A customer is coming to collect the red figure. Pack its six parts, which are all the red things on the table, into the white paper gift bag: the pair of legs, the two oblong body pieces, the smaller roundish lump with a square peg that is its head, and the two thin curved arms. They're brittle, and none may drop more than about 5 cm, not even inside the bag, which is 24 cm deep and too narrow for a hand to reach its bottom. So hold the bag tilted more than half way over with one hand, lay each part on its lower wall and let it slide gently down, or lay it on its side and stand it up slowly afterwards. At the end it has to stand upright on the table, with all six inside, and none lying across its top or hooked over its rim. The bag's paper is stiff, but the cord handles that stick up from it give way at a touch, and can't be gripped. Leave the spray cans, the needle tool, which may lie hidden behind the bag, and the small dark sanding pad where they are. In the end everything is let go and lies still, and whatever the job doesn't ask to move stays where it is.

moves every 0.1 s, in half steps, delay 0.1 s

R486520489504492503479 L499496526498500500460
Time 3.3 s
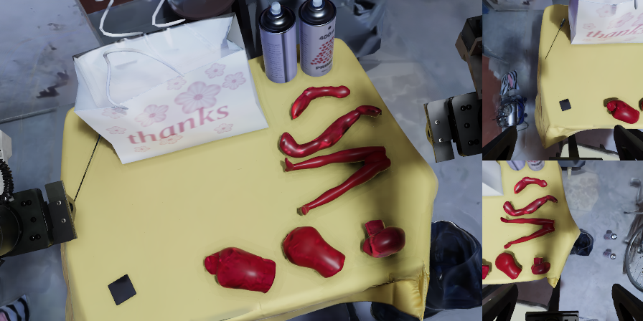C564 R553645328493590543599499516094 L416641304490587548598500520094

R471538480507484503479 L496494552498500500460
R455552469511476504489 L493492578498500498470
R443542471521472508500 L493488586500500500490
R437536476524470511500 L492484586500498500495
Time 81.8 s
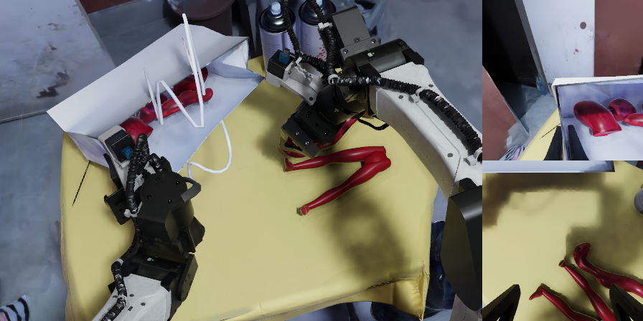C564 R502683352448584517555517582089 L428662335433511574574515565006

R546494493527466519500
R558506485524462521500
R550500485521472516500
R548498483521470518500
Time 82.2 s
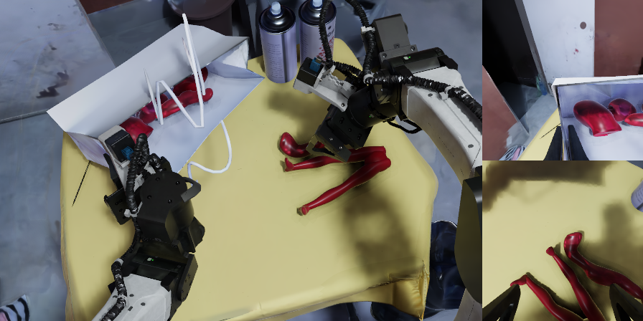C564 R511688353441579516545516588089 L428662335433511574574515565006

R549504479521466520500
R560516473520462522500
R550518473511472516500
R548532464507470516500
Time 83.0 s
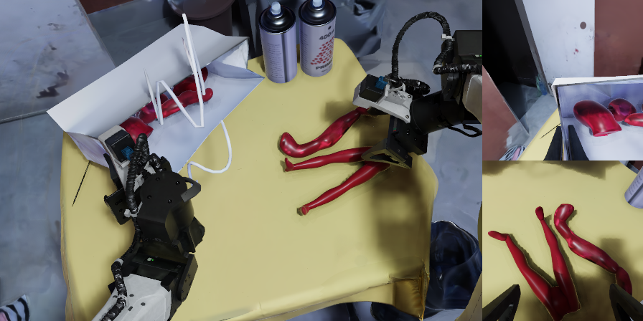C564 R532696353429569512522505597089 L428662335433511574574515565006

R524494470507474518500
R520494471505478517500
R522498470501482516500
R519496467497486516500
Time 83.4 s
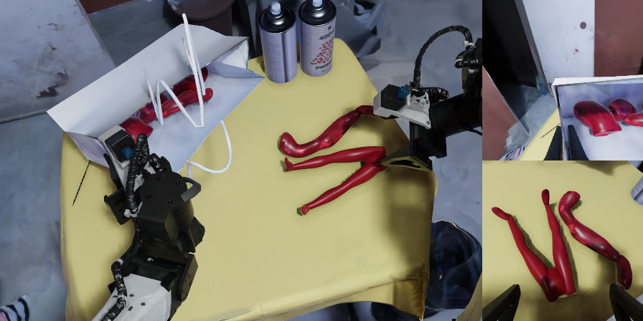C564 R538699352426566508512501599089 L428662335433511574574515565006

R510492469497488516500
R505488473495490515500
R505490473495490515500
R507490473493492515500
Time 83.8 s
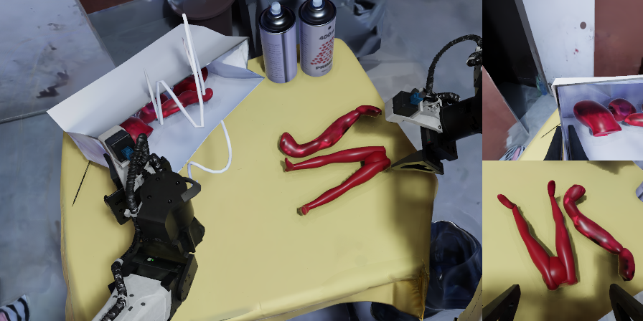C564 R541701352424565506506498600089 L428662335433511574574515565006

R510490471493492515500
R503486472491496515500
R497484473491498513500
R491482474489498512500
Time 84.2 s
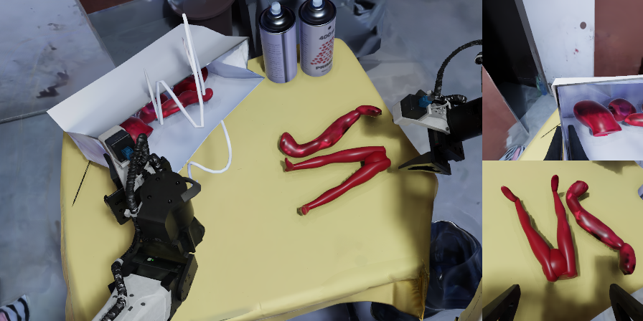C564 R544702351423564504503497600089 L428662335433511574574515565006

R491480474489500512500
R491480474489500512500
R490482476489500512500
R492484478490500510500
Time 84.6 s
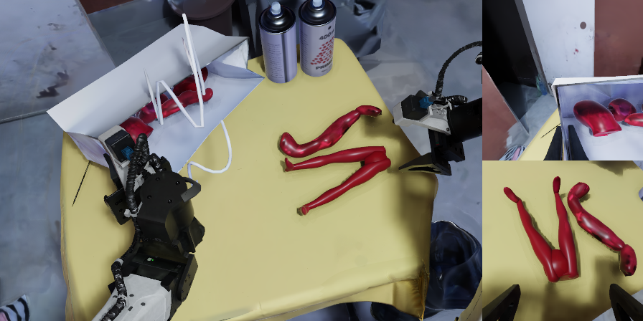C564 R543702351422562504502497600089 L428662335433511574574515565006

R494488480490500508500
R495492485493500505500
R498494491495500503500
R499498496
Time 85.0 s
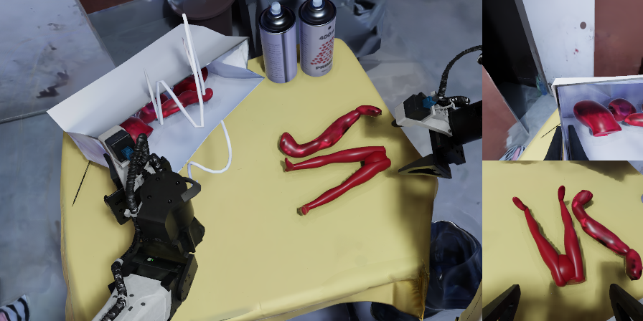C564 R542700349420559502502500600089 L428662335433511574574515565006

hold
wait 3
R487528506
R472554509
R472558509
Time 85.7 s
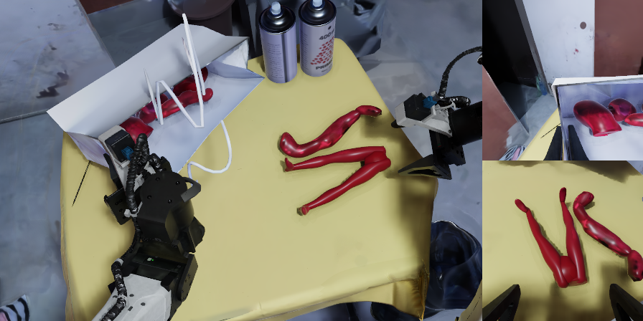C564 R542700348419559501502501600089 L428662335433511574574515565006

R466568508
R465568512
R467560512
R471554513
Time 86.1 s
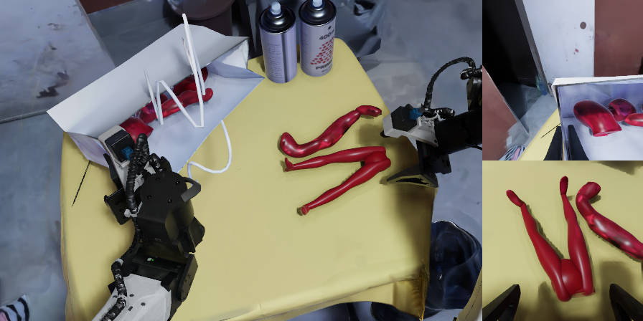C564 R538709348419559500502502600089 L428662335433511574574515565006

R479540512
R486530511
R490522508500502498494
R491518504498502500494
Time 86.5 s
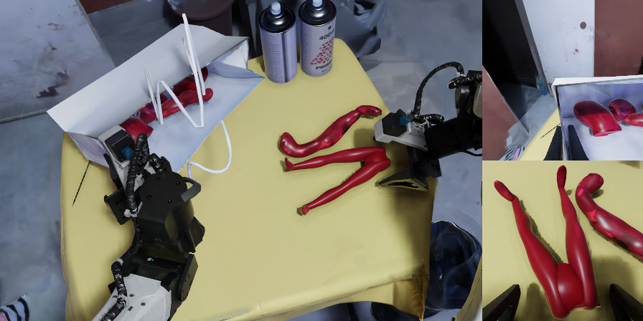C564 R536713349419559501502501600088 L428662335433511574574515565006

R489516502498500500488
R489516502498500500488
R489516502498500500488
R491514502500500500488
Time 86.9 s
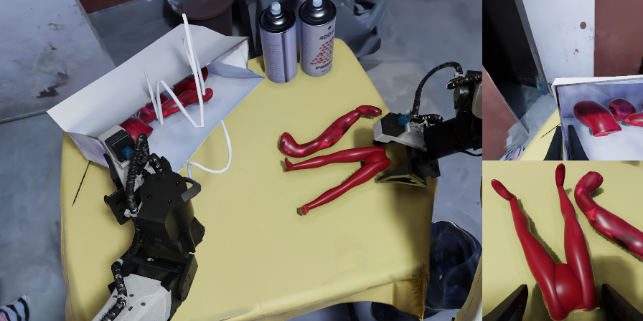C564 R535714349420559501502501600072 L428662335433511574574515565006

R496508501500502500488
R500504500500502500488
R500500500500500500488
R500500500500500500488
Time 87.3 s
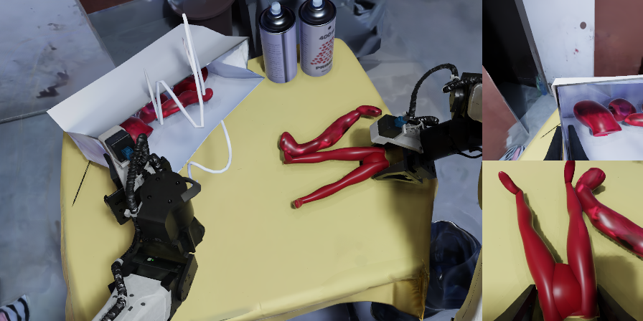C564 R534715349420559501503502600057 L428662335433511574574515565006

R502500500500500498488
R502500500500500500494
R502500500500500500494
R504478501500500498494
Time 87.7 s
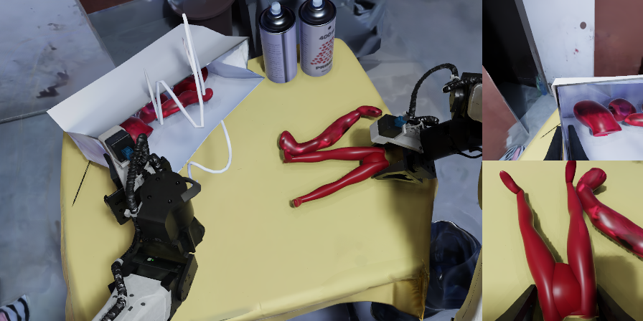C564 R534715349420559501503502600056 L428662335433511574574515565006

R510458500500500498504
R516418499
R524380501
R522388504
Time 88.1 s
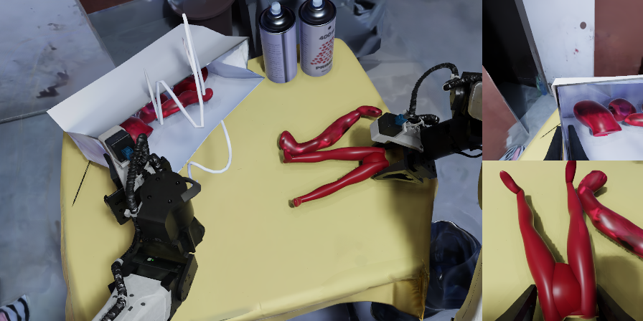C564 R535713349419559500503505600056 L428662335433511574574515565006

R518412499507498497500
R511448488
R507466487
R508468491
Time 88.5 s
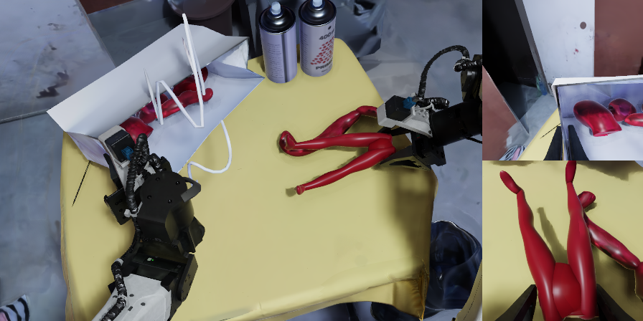C564 R536704350419559500503504600056 L428662335433511574574515565006

R509470494
R509470498507498497500
R508474502507500497500
R506484503
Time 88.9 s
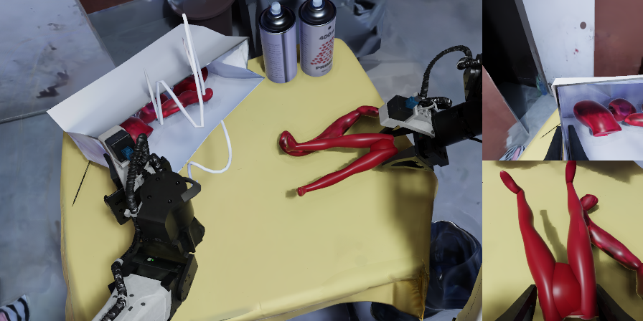C564 R537701349419559500502503600056 L428662335433511574574515565006

R502496502
R502504500
R502506500
R500504502
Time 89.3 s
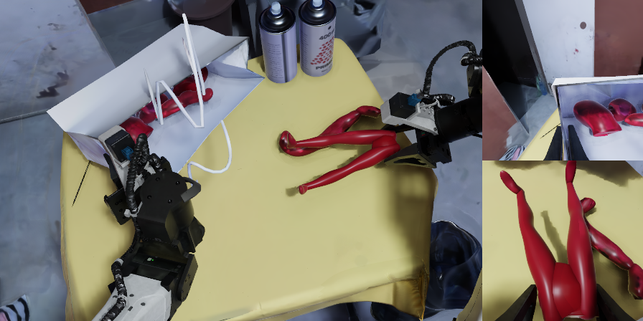C564 R537700349420559501502502600056 L428662335433511574574515565006

R500504502
R500504502
R500504502
R500504502
R500504502
R500504502
R500504502
R500504502
R500504502
R500504502
R500504502
hold
R493488484498508498500
R486470467497514493500
R473442438494526489500
R465412426493536484500
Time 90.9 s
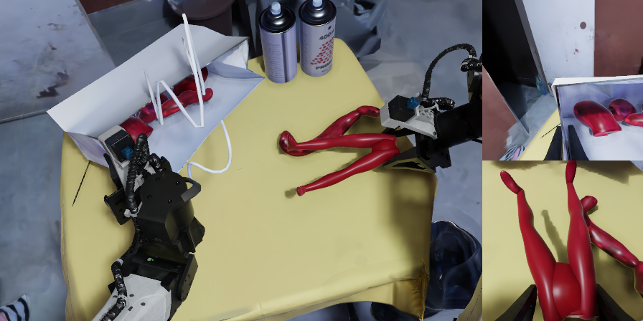C564 R537699346421561503507504600056 L428662335433511574574515565006

R455400426493542482500
R450404433491546482500
R449418439485550481500
R447426445483552482500
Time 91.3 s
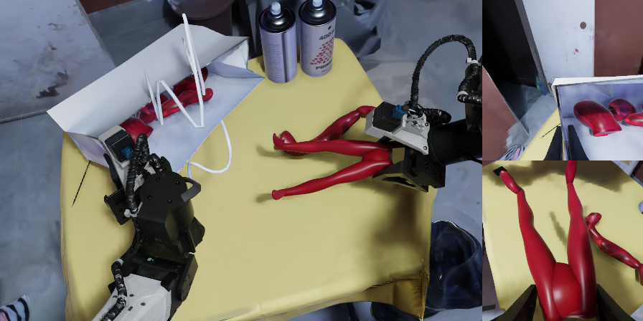C564 R529682333428568516524503597056 L428662335433511574574515565006

R446428453481556482500
R445428459481558482500
R443426469483560482500
R443416481487564481500
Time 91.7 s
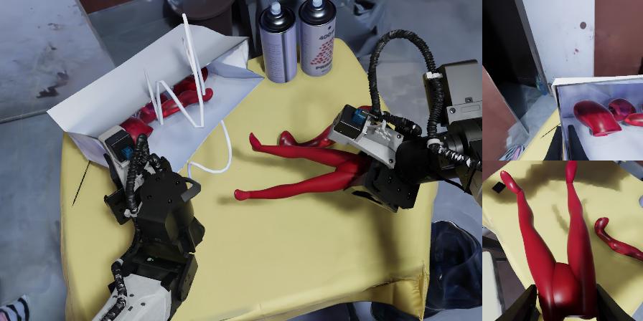C564 R517669323439576522542507591056 L428662335433511574574515565006

R441406491490566480500
R440404494492568480500
R440410505492570480500
R439424511490570478500
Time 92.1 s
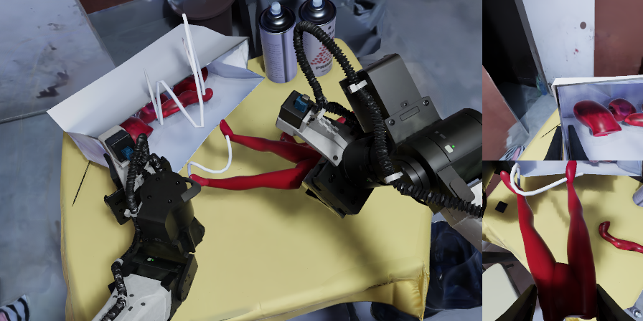C564 R502653317451582529559507580056 L428662335433511574574515565006

R470458517493558482500
R503484517498544487500
R515498525505532495500 L508498502
R513496529509522496500 L508498502
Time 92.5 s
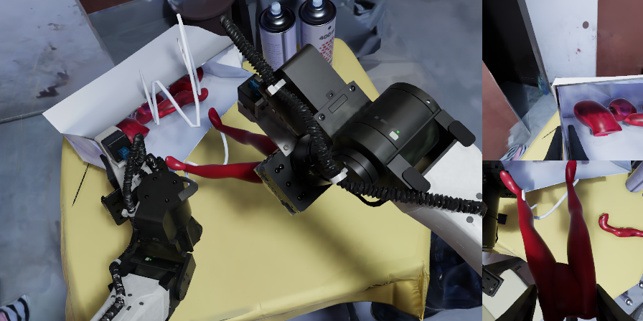C564 R495646316464588530574507567056 L427662335432511573574515566006

R505494525511514498500
R501490525512510500500
R498488520512508502500
R495488517509504504500
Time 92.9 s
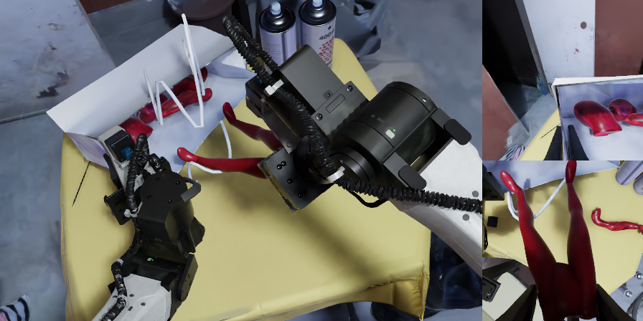C564 R497647317469589533578504562056 L428662335433511574574515565006

R493488513509502504500
R492490509506500503500
R493492505
R496494501
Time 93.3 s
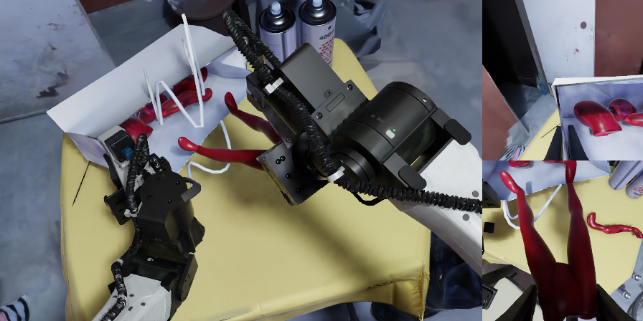C564 R497646319469588537580502560056 L428662335433511574574515565006

hold
hold
hold
R488506508
R479510516
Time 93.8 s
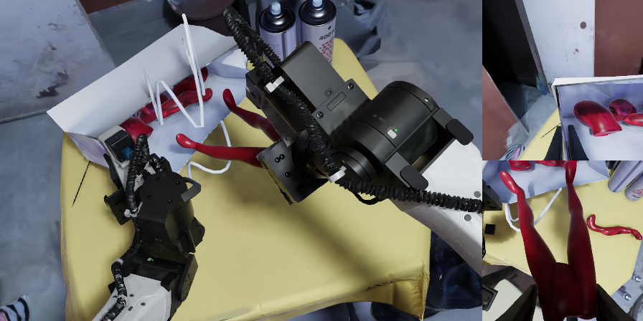C564 R497645319469587537580503560056 L428662335433511574574515565006

R459522533
R446530547
R456524538500498502500
R453524542
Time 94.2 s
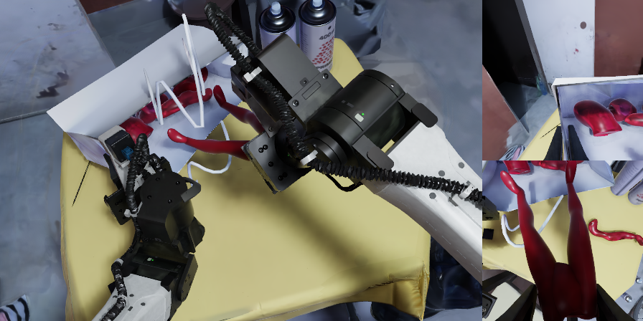C564 R492648324470588537580502560056 L428662335433511574574515565006

R452522546
R455518542
R450528547
R450530549
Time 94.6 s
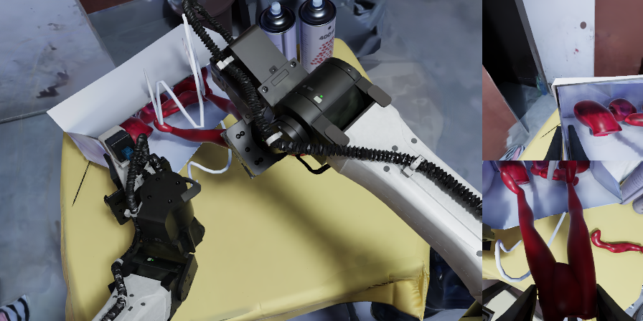C564 R485653332469588537580503560056 L428662335433511574574515565006

R455524544
R452528548
R452530550
R457524543
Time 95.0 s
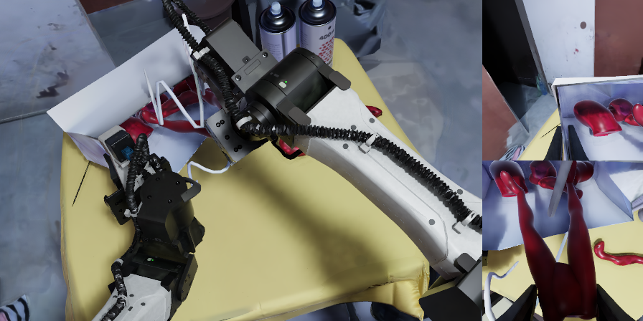C564 R477658339469588537580503560056 L428662335433511574574515565006

R455528544
R458528539
R458526541
R473524525
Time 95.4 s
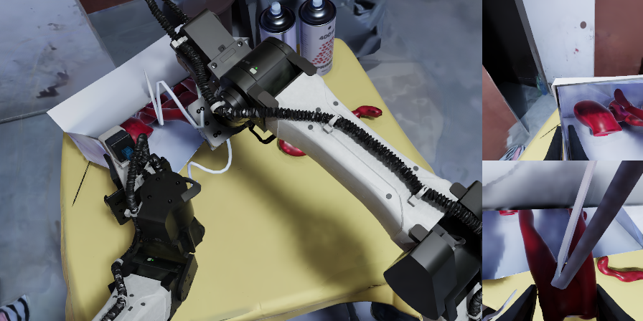C564 R470661347468587538580503560056 L428662335433511574574515565006

R478522520
R480518517
R478518518
R480520517
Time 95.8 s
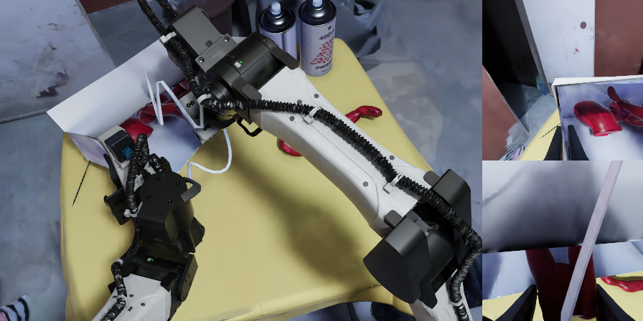C564 R466664351468587538580503560056 L428662335433511574574515565006

R483518513
R486518510
R488516508
R488516508
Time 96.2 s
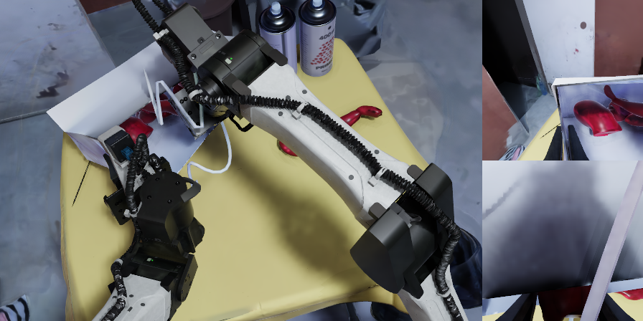C564 R464665354468587538580503560056 L428662335433511574574515565006

R491516506
R493514503
R496512499
R498512498
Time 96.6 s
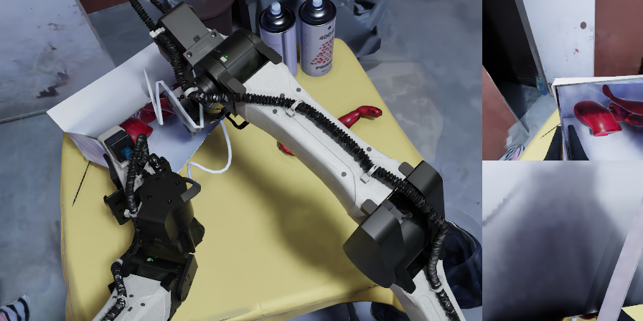C564 R462666355468587538580503560056 L428662335433511574574515565006

R498512498
R498512498
R498512498
R498510498
R501510496
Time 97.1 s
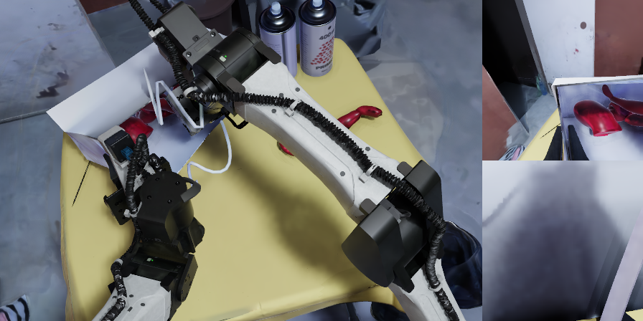C564 R462666356468587538580503560056 L428662335433511574574515565006

R503508496
R503506494
R503506494
R503506494
R503506496
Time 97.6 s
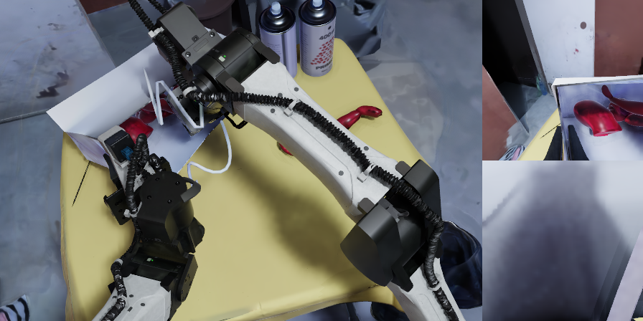C564 R462667356468587538579503561056 L428662335433511574574515565006

R503506496
R502504498
R502504498
R502504498
R502504500
R502504500
R502504500
R502504500
R502504500
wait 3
R502502500500500500516
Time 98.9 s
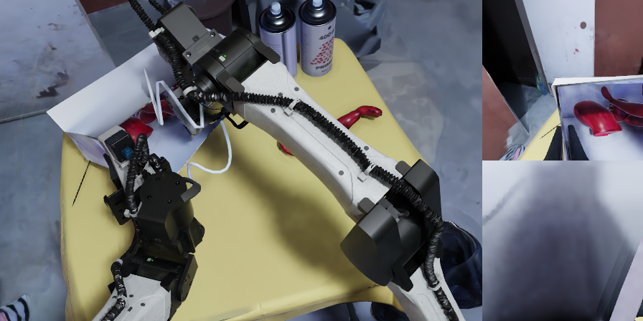C564 R462667355468587537579503561055 L428662335433511574574515565006

R502502500500500500516
R500500500500500500511
R498494500
R496492499
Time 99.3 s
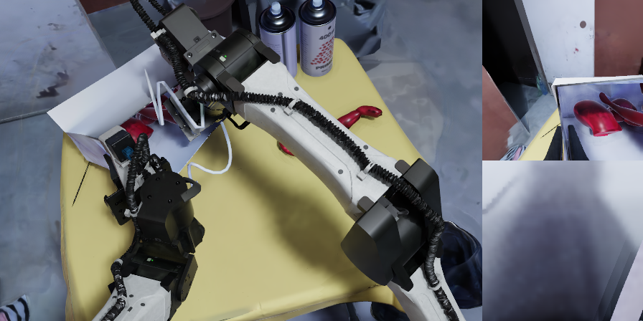C564 R463668355469588536579503561071 L428662335433511574574516565006

R496492499
R511484484
R527474466
R546462450502502502500
R555428446509504508500
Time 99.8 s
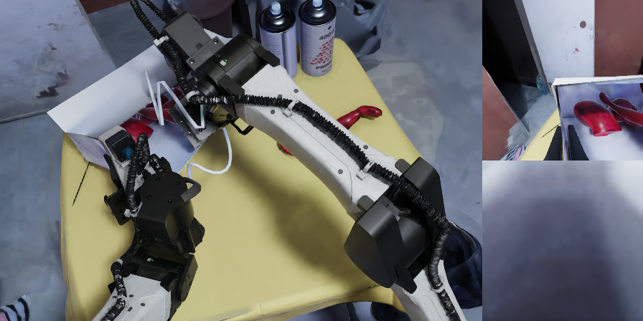C564 R465672353472590533579502561071 L428663335434511574575517564006

R555418447510506510500 L498496500
R563436469506522509494 L496494499
R569462491500538508494 L496496499
R573490514495552505500 L496496499
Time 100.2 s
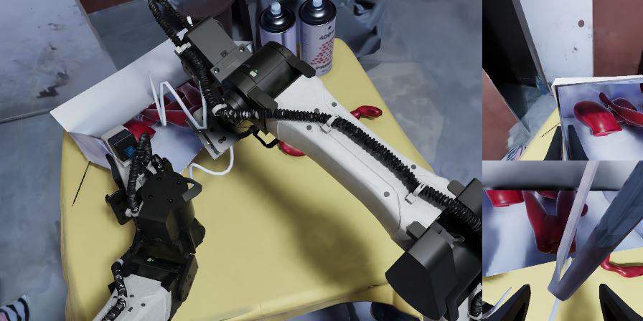C564 R474664345471589534581503559067 L429663335434512574575517564006

R576504527493558503500 L496496499
R574506531493562503500 L496496499
R574510527494562501500 L496498499
R573514524492564500500
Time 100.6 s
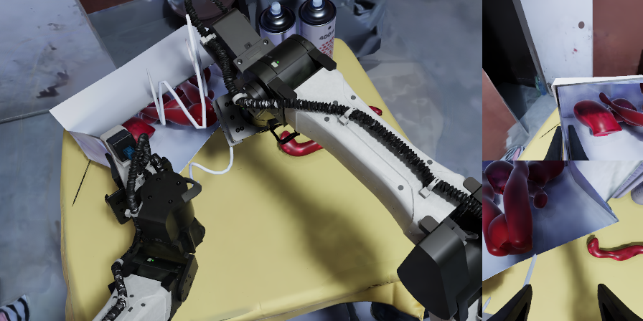C564 R483667349478591536592507537065 L429662335434511575575516564006

R571522522490564498500
R569530522488564498500
R568542519487564495500
R564556518485564493500
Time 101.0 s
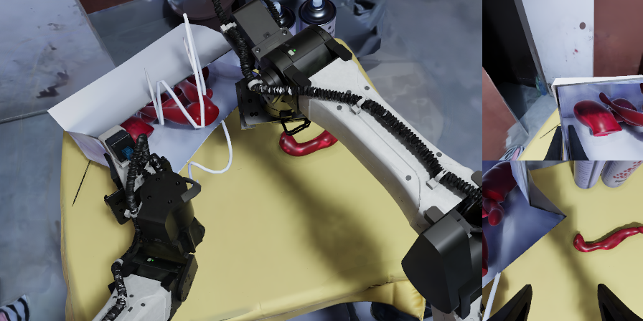C564 R491669353486592537599511510065 L428662335434511574575515565006

R560564516483562493500
R559566513483562493500
R559564513483564493500
R559564511483564493500
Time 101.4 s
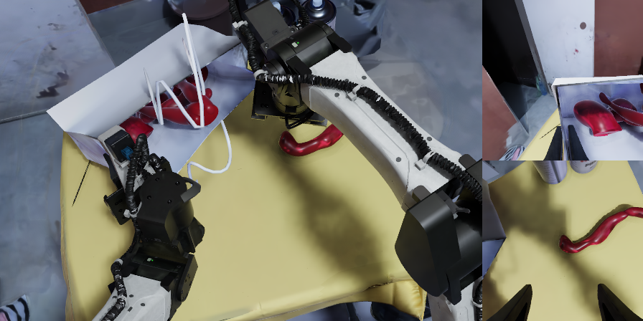C564 R498677357496595532598510483065 L428662335433511574575515565006

R559562509483564493500
R557558511485564491500
R557554511485564491500
R553548510487560491500
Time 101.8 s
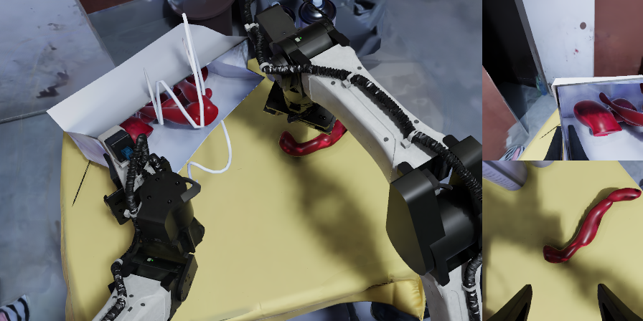C564 R504687360504597524589507455065 L428662335433511574575515565006

R547536511491554492500
R542524506493548493500
R532512502495534493500
R531510500496530491500
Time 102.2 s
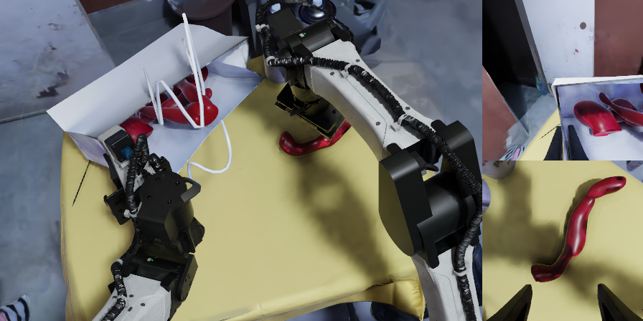C564 R509694362509598517577504436065 L428662335433511574575515565006

R529510499494526491500
R529512499494526491500
R531514498492524490500
R531512496492524490500
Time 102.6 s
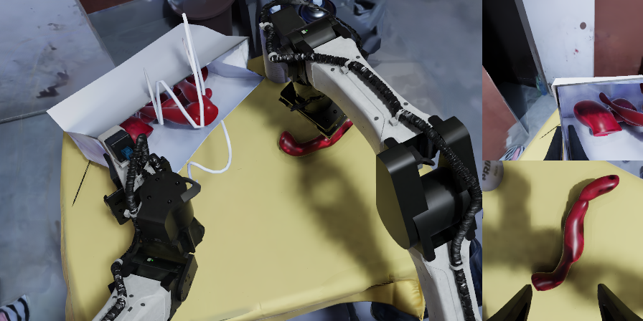C564 R511696364510598515570504429065 L428662335433511574575515565006

R529512495492522490500
R527510495494520491500
R524506492494516491500
R520502490494512491500
